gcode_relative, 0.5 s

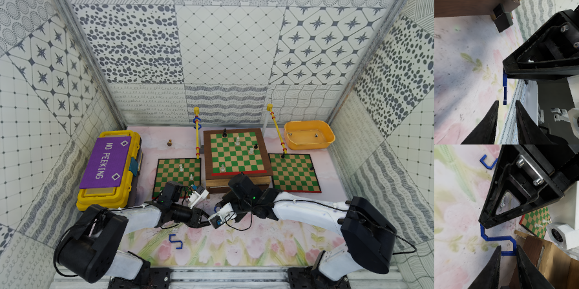R 222 29 102, 21 60 -77, 68 48 55, 23. L 178 67 84, -9 -91 -42, -44 -34 83, 25. Camera -99 49 879, 63 -1 -78, 0 -100 1

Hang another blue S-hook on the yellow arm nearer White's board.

T1 G91 G1 X0.0 Y-0.4 Z-0.3 A-0.1 B0.0 C0.0 S0.0
T2 G91 G1 X-5.0 Y-3.3 Z-3.5 A0.2 B0.7 C-0.5 S26.4
